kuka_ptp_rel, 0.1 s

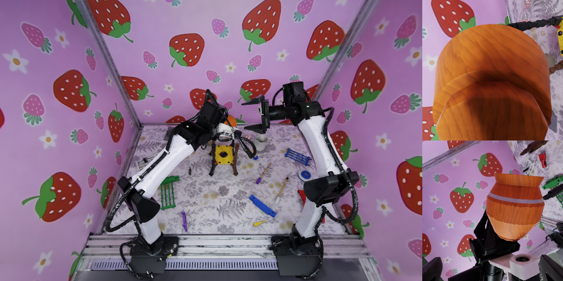R joints 10 107 126 -60 -63 79, 393 -84 416, 19 93 -30, -49 -17 -85, 93. L joints -41 101 114 -48 -23 84, 406 37 367, 82 -21 -53, -47 28 -84, 32. Camera -124 55 882, 64 0 -77, 0 -100 -1

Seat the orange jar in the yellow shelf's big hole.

R: PTP_REL {A1 -0.03, A2 -0.01, A3 0.05, A4 -0.09, A5 -0.02, A6 -0.03}
R: GRIP(94.1)
L: PTP_REL {A1 -0.11, A2 -0.38, A3 0.11, A4 0.56, A5 0.11, A6 -0.13}
L: GRIP(0.0)
